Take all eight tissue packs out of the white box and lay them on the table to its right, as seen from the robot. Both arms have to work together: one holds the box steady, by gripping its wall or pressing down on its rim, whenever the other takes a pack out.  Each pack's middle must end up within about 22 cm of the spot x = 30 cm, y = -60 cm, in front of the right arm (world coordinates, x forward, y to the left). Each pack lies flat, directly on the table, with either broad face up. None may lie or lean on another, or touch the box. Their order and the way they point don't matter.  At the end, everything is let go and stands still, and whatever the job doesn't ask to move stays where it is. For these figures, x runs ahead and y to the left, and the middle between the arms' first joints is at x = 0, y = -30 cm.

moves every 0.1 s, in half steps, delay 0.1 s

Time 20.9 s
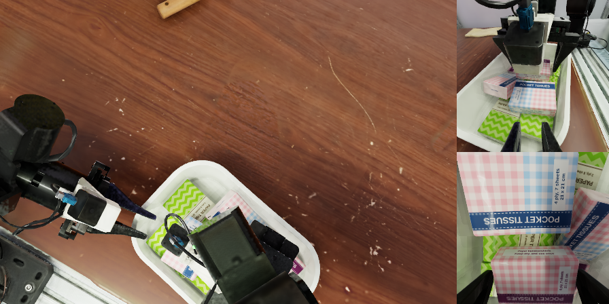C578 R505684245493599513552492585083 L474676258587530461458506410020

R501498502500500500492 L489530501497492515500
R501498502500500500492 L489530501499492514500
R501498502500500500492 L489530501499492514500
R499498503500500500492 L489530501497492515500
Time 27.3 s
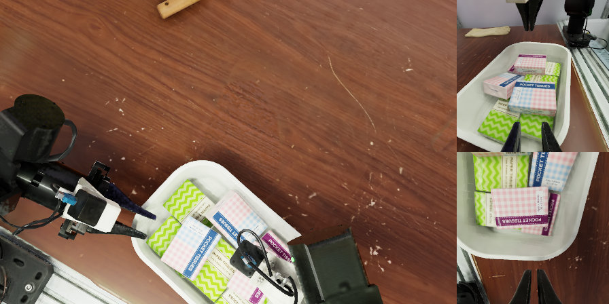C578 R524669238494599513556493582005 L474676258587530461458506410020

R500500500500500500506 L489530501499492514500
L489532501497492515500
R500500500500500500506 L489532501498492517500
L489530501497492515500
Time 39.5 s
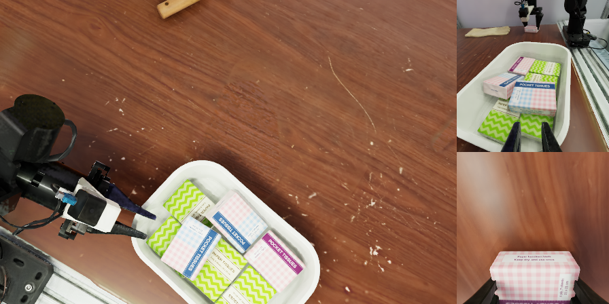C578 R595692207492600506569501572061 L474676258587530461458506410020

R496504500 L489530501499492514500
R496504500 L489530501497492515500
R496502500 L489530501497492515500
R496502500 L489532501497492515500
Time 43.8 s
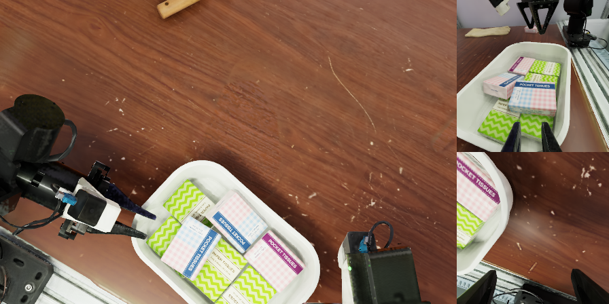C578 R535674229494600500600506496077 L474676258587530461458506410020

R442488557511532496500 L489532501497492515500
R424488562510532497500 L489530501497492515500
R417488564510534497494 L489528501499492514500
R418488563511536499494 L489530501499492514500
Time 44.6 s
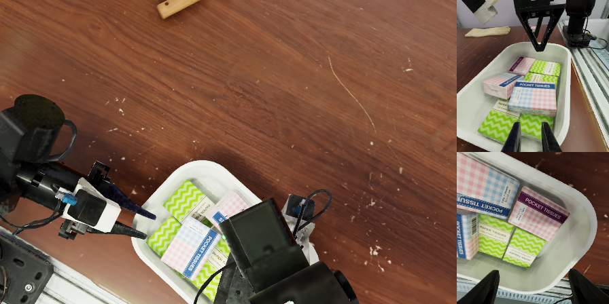C578 R511673240496600499595504470072 L474676258587530461458506410020

R425492550507532496500 L489532501498492517500
R434492545507528496500 L489530501497492515500
R444492540507524496500 L489530501497492515500
R455494534507520496500 L489532501498492517500
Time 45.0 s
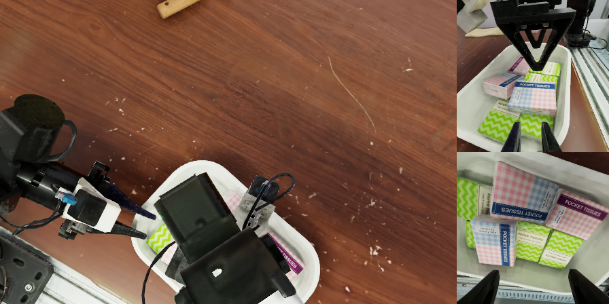C578 R498673246496600499590503457072 L474676258587530461458506410020

R464494531507516496500 L489532501497492515500
R471496527507512496495 L489532501497492515500
R476496527509506495495 L489532501498492517500
R479496525510504497500 L489530501499492514500
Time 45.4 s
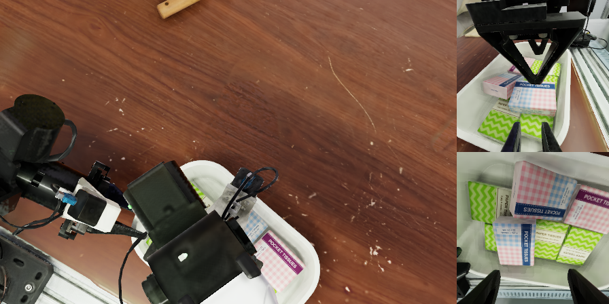C578 R492672249496600499587503451069 L474676258587530461458506410020

R481496524510502497500 L489530501499492514500
R481496524510502497500 L489532501497492515500
R479498525510500497500 L489530501497492515500
R481498524510500497500 L489530501497492515500
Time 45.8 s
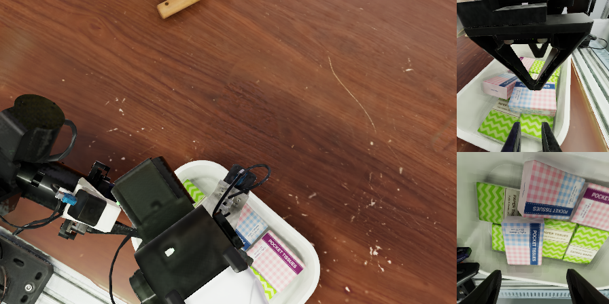C578 R490672250496600499586503449068 L474676258587530461458506410020

R486498521508500498500 L489530501499492514500
R491498521508500498500 L489530501497492515500
R494498519508498498500 L489532501497492515500
R493498517510498497500 L489532501497492515500
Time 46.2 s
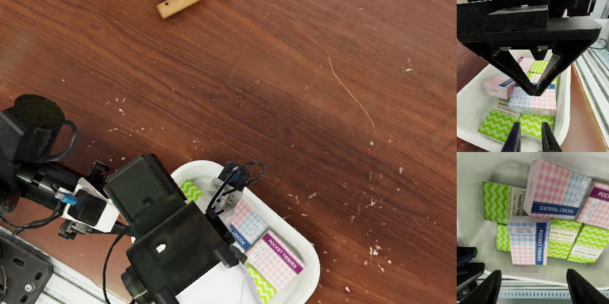C578 R488672251496600500586503449068 L474676258587530461458506410020

R493498517510498497500 L489530501497492515500
R493498517510498497500 L489528501499492514500
R493498517508500498500 L489530501499492514500
R496498514506500499500 L489532501497492515500
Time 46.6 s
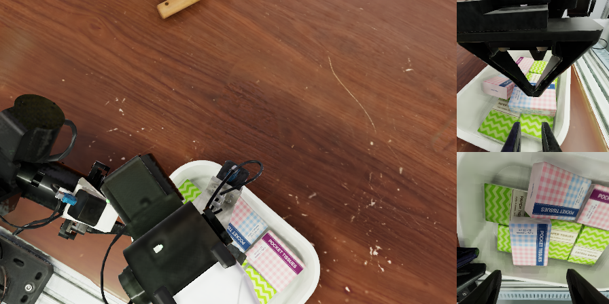C578 R488672251497600501586503449068 L474676258587530461458506410020

R497500511 L489532501498492517500
R498500505 L489530501497492515500
L489530501499492514500
L489532501497492515500
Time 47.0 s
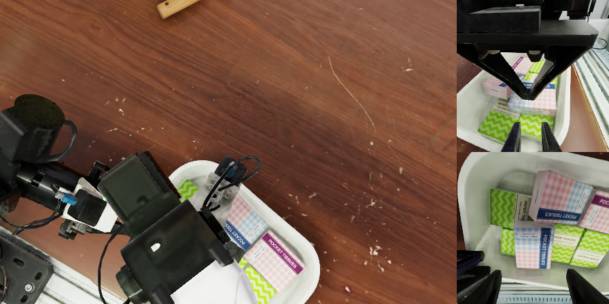C578 R488672253498600503586503449068 L474676258587530461458506410020

L489530501497492515500
L489530501497492515500
R497518504 L489530501497492515500
R498534508501502502500 L489530501497492515500
R499544507 L489530501497492515500
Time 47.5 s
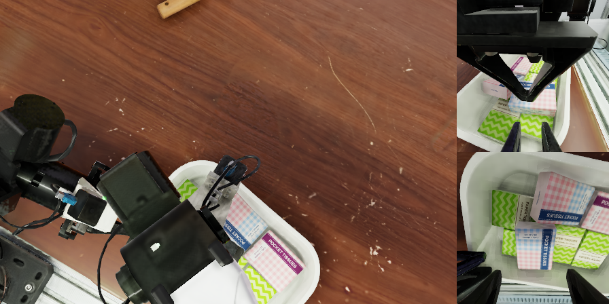C578 R487672254497600504586504449068 L474676258587530461458506410020

R504550500 L489530501497492515500
R505544497497502499500 L489530501497492515500
R505536497 L489530501497492515500
R505532497 L489530501497492515500
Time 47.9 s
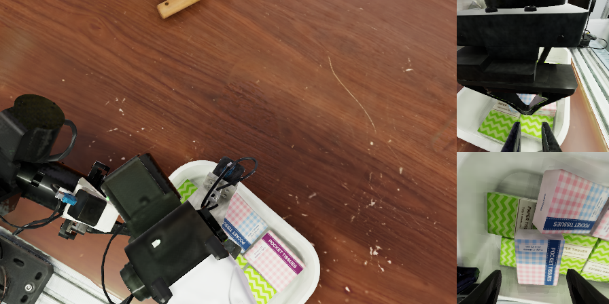C578 R487678254497600504586505449068 L474676258587530461458506410020

R509530495 L489532501497492515500
R508526493 L489532501497492515500
R510526492 L489530501497492515500
R510526492 L489528501499492514500
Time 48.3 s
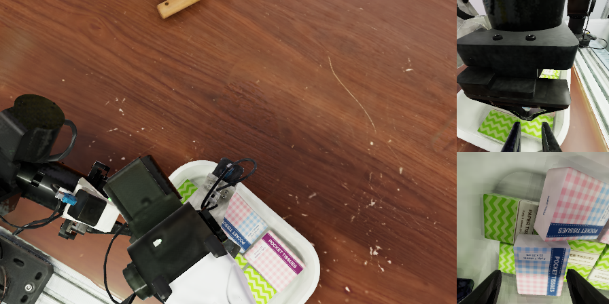C578 R487681255497600505586505449067 L474676258587530461458506410020

R510524492 L489530501499492514500
R511524492495500496500 L489530501497492515500
R510522490494500497500 L489532501498492517500
R512520489494500497500 L489530501497492515500
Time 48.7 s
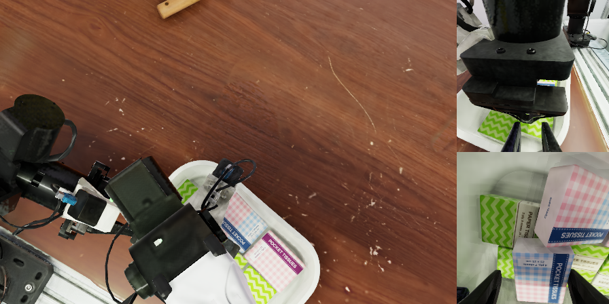C578 R487683255497600505586505449067 L474676258587530461458506410020

R512516489495500496500 L489532501497492515500
R512514489 L489532501498492517500
R512512489 L489530501497492515500
R512512489 L489530501497492515500
R510512490 L489532501498492517500
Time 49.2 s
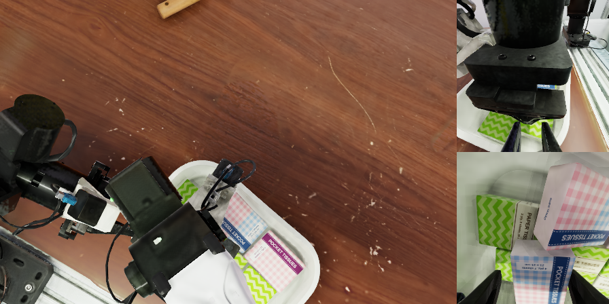C578 R487684255497600504586505449067 L474676258587530461458506410020

R509510491496500497494 L489530501497492515500
R506506494497500499494 L489532501497492515500
R505504497497500499488 L489532501498492517500
R503500501500502500488 L489530501497492515500
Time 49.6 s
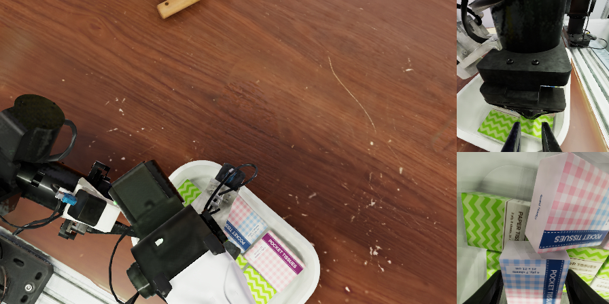C578 R488685253499600503586503449060 L474676258587530461458506410020

R501500502500500500488 L489530501499492514500
R500498500500500500488 L489532501498492517500
R500498500500500500488 L489532501497492515500
R500500500500500500488 L489532501497492515500
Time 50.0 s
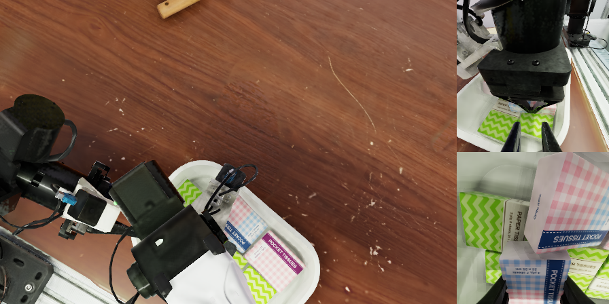C578 R488685253499600503586502449044 L474676258587530461458506410020

R500500500500500500488 L489532501497492515500
R500500500500500500494 L489530501499492514500
R500500500500500500494 L489530501499492514500
R500500500500500500494 L489530501499492514500
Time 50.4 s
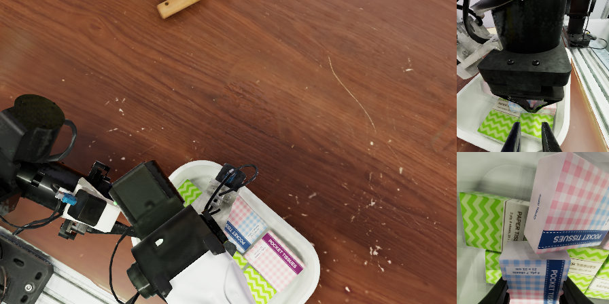C578 R488685253499600503586502449043 L474676258587530461458506410020

R500500500500500500504 L489530501497492515500
L489530501497492515500
L489530501497492515500
L489530501497492515500
L489532501497492515500
L489532501497492515500
L489530501497492515500
L489528501499492514500
L489530501499492514500
L489530501497492515500
L489532501498492517500
L489530501497492515500
R504484495497500499500 L489532501497492515500
R508468489494500497500 L489532501498492517500
R525438491497498499500 L489530501497492515500
R536410499502494504500 L489530501497492515500
R561416499505492504500 L489532501498492517500
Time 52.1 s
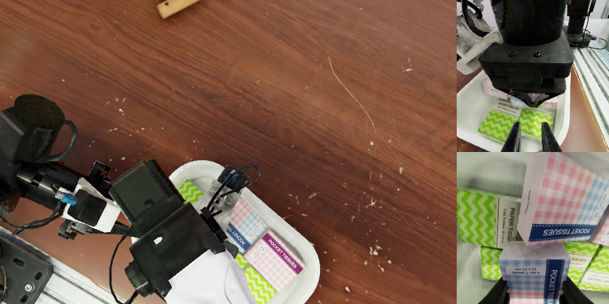C578 R490683252501600500586499449043 L474676258587530461458506410020

R577422494506492506500 L489532501497492515500
R585442488505490504500 L489532501497492515500
R565468481501490502500 L489532501497492515500
R562478480498490501500 L489530501499492514500
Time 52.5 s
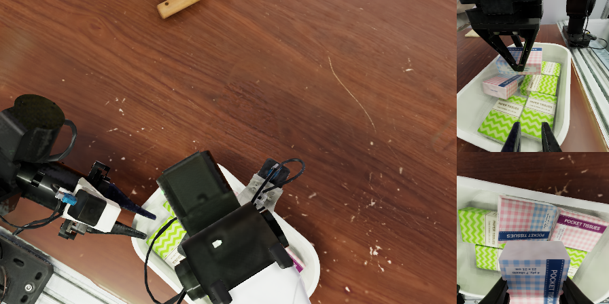C578 R502674252500600502586501449043 L474676258587530461458506410020

R567478484501490502500 L489530501499492514500
R579474482502490504500 L489530501499492514500
R563470486503492505500 L489530501497492515500
R561472487503490505500 L489530501497492515500
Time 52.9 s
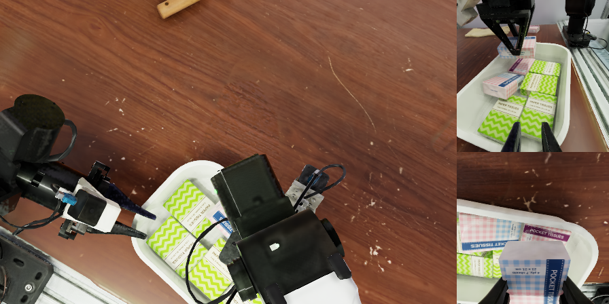C578 R514673250501600500586499450043 L474676258587530461458506410020

R562480484503488505500 L489530501497492515500
R575484479502488504500 L489530501497492515500
R560482485503490505500 L489530501497492515500
R558484489505490504500 L489530501497492515500
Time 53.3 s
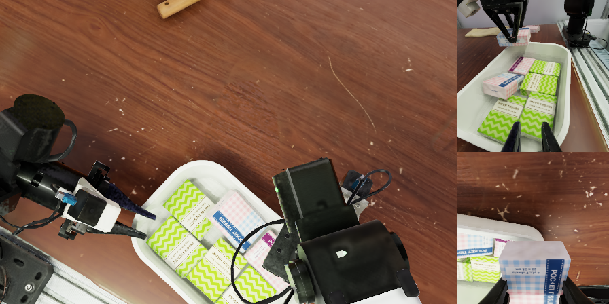C578 R526672248501600500587499450043 L474676258587530461458506410020

R560488490505488504500 L489530501497492515500
R572494486505488504500 L489530501497492515500
R556490494507490505500 L489532501497492515500
R554494495509490504500 L489530501497492515500
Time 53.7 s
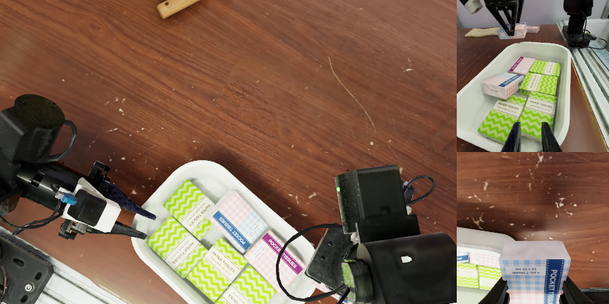C578 R538672246501600498587499451043 L474676258587530461458506410020

R556498499509488504500 L489530501497492515500
R571502496509490504500 L489530501499492514500
R557498501509490504500 L489530501497492515500
R554500502511488503500 L489530501497492515500
